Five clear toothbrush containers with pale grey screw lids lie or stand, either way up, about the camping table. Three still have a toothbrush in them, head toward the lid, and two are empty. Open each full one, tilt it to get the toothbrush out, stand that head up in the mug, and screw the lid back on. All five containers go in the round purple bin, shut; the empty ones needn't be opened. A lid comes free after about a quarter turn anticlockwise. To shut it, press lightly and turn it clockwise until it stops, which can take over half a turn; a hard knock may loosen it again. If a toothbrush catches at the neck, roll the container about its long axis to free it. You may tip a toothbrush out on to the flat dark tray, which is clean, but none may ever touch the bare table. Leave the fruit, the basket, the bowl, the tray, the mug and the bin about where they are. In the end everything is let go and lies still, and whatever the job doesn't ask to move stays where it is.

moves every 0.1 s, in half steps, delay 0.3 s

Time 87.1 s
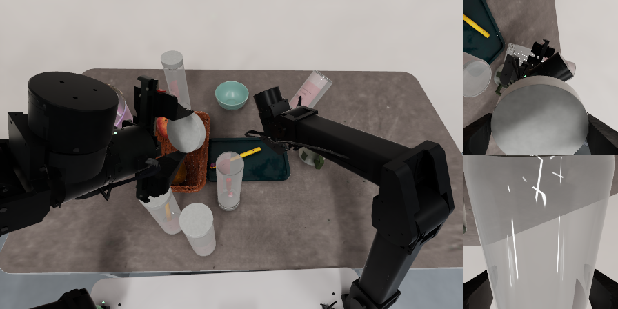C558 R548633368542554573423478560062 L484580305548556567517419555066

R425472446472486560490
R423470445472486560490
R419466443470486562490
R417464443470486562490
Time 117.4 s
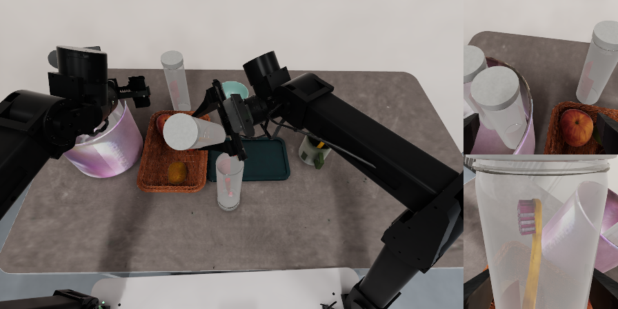C558 R484607325414550492464449578063 L441598346489557582599503512086

R582504539495538476490 L628466435488574499500
R562500528495530484490 L626466429488574499500
R529492512498514494490 L607458416490570499500
R510486505500506500490 L588452407492566498500
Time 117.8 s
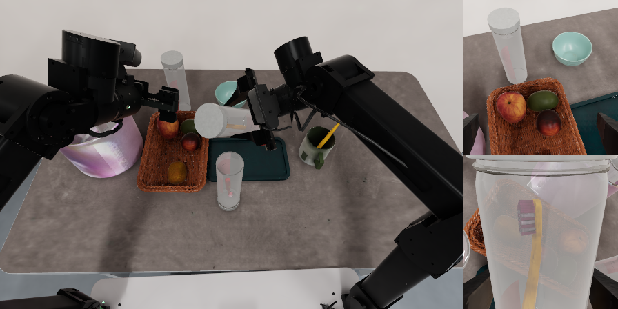C558 R503609335427567513474454585063 L465592336525563574594501467086

R496482500 L559458419496550498500
R494484500 L544470436496538498500
R494486500 L522488465498520500500
R496486500 L509494484498510500500
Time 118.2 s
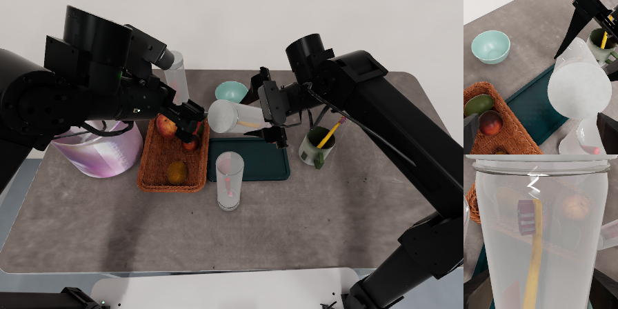C558 R507610336431570517477456587063 L482583321552565555574497433086

R496488500 L502496494
R496490498 L502496496
R496492498 L500496496
R496494498 L500494496
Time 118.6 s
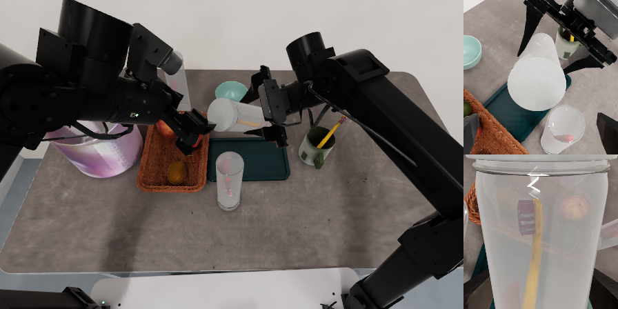C558 R507609336430570517478456587063 L485582318556567549568496427086

L500496498
hold
hold
hold
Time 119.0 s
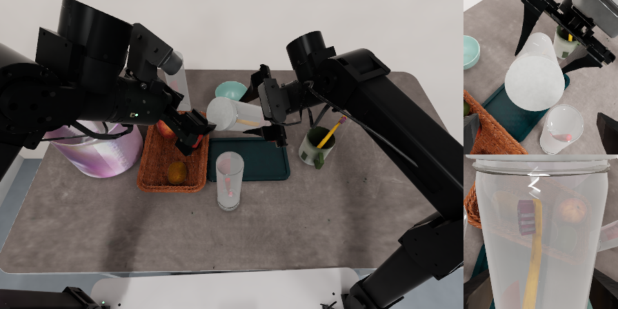C558 R506608336430569517478456587063 L485582317557566549567496426086

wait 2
L509510511
L519522519
L530540532500500498500
L538550542
L538544540502500498500
L534536534
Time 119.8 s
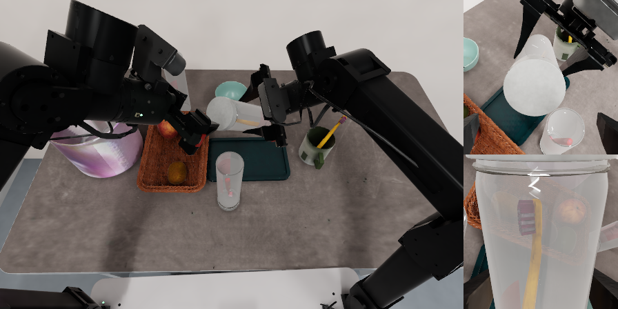C558 R506608336430569517478456587063 L488585320557566548567496426086

L527526526
L523524521
L513516513500498500460
L508508508500500500460
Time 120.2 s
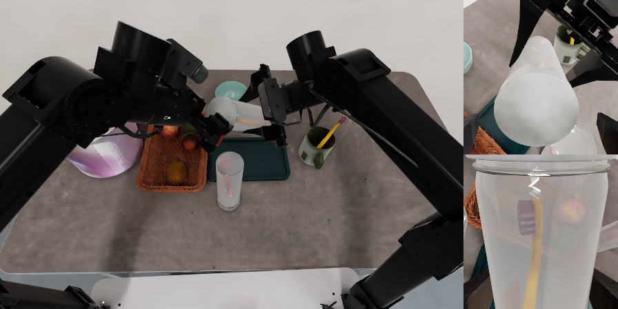C558 R506608336430569517478456587063 L494593326558565548566496425086

L502502504500498500460
L504502500498500498460
L504502502494494496460
L504502502488490491460
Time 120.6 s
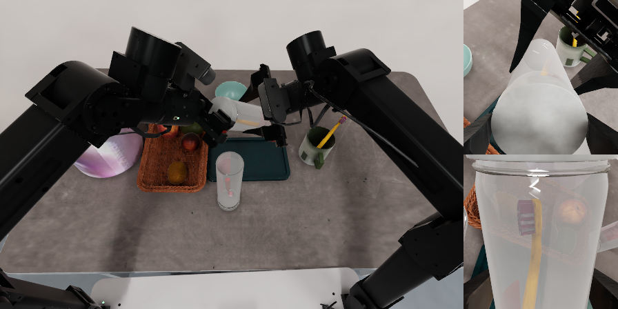C558 R506608336430569517478456587063 L495594327558565549566496425066

L504502500471470478490
L504502500458454465490
L502502500439434450490
L502502500427422442490
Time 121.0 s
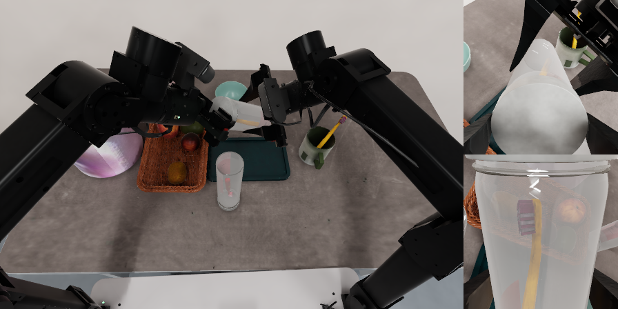C558 R507608336430569517478456587063 L495594327558565548571488431066

L502502500420414435490
L502502500418412435490
L500502502420414437490
L500504502423416439490
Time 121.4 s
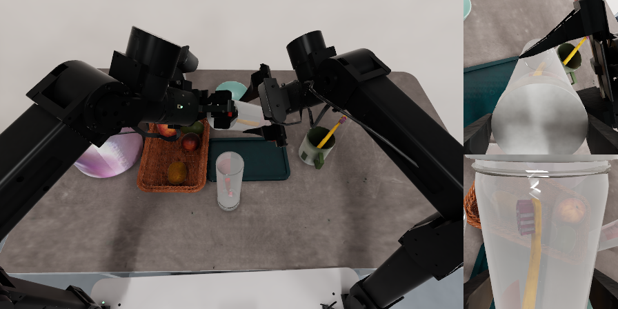C558 R506608336430569517478456587063 L496594327558566548580443481066

L500504502437430450490
L498502500448444459490
L494500498467464474490
L490496495479478485490
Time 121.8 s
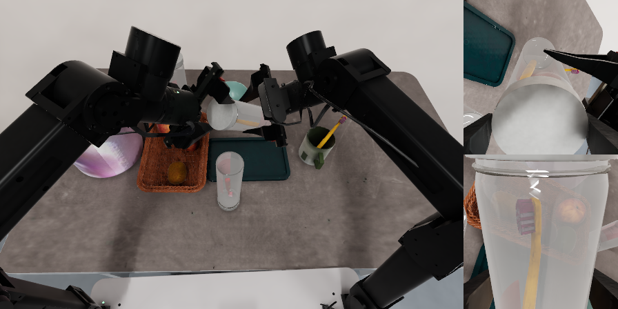C558 R506608336430569517478456587063 L496594326559566546547425546066

L483488489490488493490
L473478480494494500490
R504502502 L462464472
R504502504 L454458467
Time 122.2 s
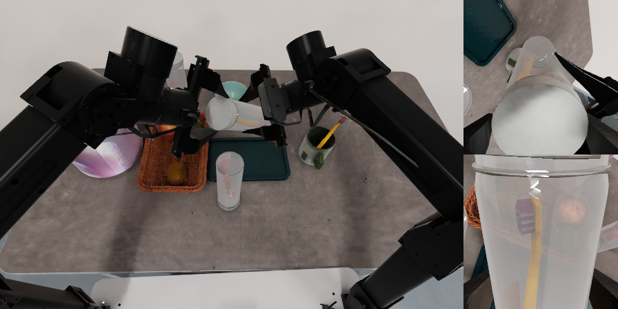C558 R506608336429569517478456587063 L496592326560566546529429564066

R504502502 L458464469
R504502502 L466472472
R504504502 L481490483
R504504502 L488500493
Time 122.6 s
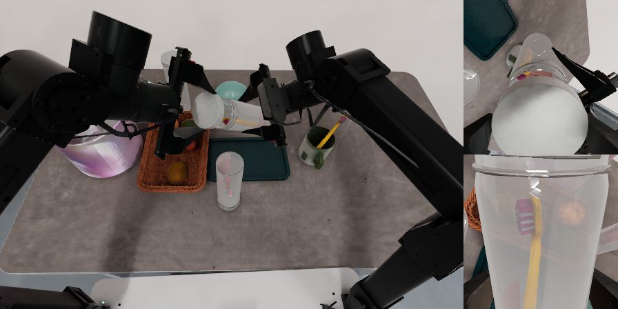C558 R506607336429568517478455587063 L489584320560565547527429565066

L494504500
L496504502
L496502500
L496502500
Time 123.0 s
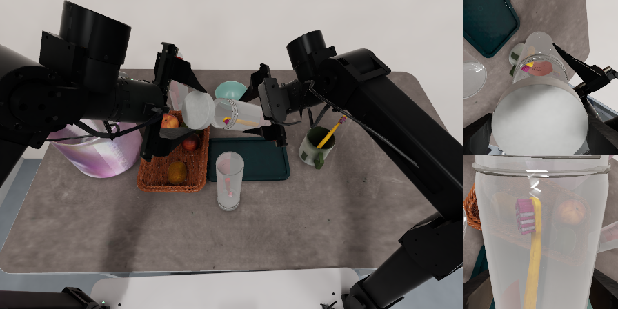C558 R506608336429569517478455587063 L487582318559566546528429565066

hold
hold
hold
R506516508500502492490
R511534517503504484490
